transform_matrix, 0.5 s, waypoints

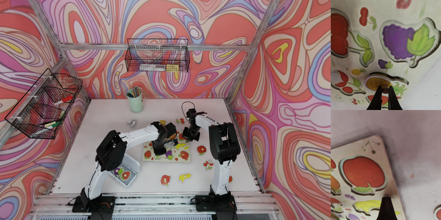R 349 -197 23, -4 19 -98, -34 -93 -17, 0. L 268 -11 34, 1 6 -100, -97 -25 -2, 11. Camera -127 -48 895, 65 -1 -76, -1 -100 0
right matrix: 0.940 -0.339 -0.035 0.349 -0.326 -0.926 0.192 -0.197 -0.098 -0.169 -0.981 0.023; gripper: 0.000
left matrix: 0.253 -0.967 0.007 0.268 -0.966 -0.252 0.056 -0.011 -0.052 -0.021 -0.998 0.034; gripper: 0.011

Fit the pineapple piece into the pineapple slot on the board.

right matrix: 0.940 -0.339 -0.035 0.349 -0.326 -0.926 0.191 -0.197 -0.098 -0.168 -0.981 0.023
left matrix: 0.261 -0.965 -0.004 0.266 -0.962 -0.260 0.077 -0.009 -0.076 -0.016 -0.997 0.025; gripper: 0.000
